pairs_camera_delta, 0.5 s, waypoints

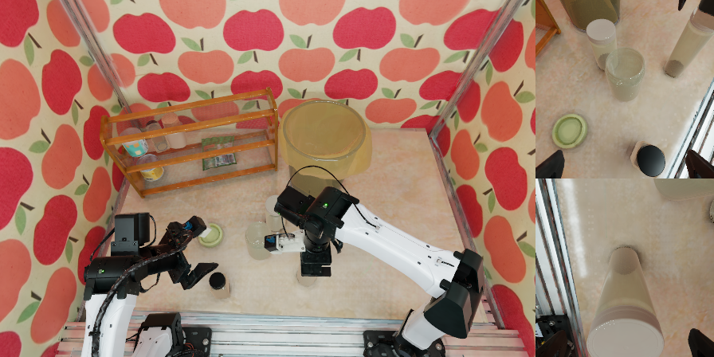R 109 190 760, 1 55 83, 2 -83 55, 95. L -156 172 727, 63 3 77, 54 70 -47, 95. Camera 919, -2 -57 -82

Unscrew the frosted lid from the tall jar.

R: position x=+2 y=+5 z=+4 rotation rx=-0.8 ry=+0.4 rz=-0.3 grip=+1 | L: position x=+0 y=+0 z=+0 rotation rx=-0.1 ry=+0.0 rz=+0.1 grip=+1
